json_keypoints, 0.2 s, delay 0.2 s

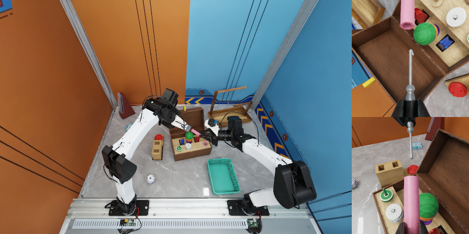R 324 -81 197, 28 89 -35, 95 -31 -3, 16. L 363 56 266, 37 -37 -86, -67 53 -52, 16. Camera -127 59 879, 65 1 -76, 0 -100 -1
{"right": {"points": [289.8, -188.2, 239.3, 306.5, -75.3, 197.9, 341.0, -86.7, 196.8]}, "left": {"points": [319.2, 99.6, 368.4, 351.1, 65.3, 256.5, 375.3, 46.1, 275.0]}}

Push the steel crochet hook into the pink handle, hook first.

{"right": {"points": [289.7, -188.2, 239.1, 314.1, -77.9, 197.4, 333.1, -84.2, 196.8]}, "left": {"points": [313.2, 87.9, 370.1, 350.1, 44.5, 264.1, 363.0, 33.4, 275.0]}}
